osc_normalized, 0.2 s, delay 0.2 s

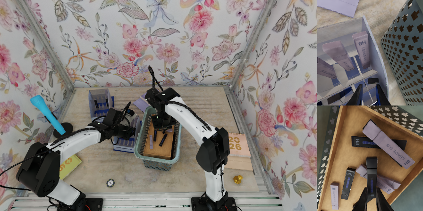R 300 -79 181, 6 1 -100, 25 -97 0, 12. L 337 87 96, 41 -44 -80, -53 -83 18, 20. Camera -123 -61 884, 63 0 -78, 0 -100 -1

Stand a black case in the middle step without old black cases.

[0.000, 0.000, 0.000, 0.000, 0.000, 0.000, 0.83, -0.003, 0.001, 0.005, 0.004, -0.003, -0.001, 0.59]
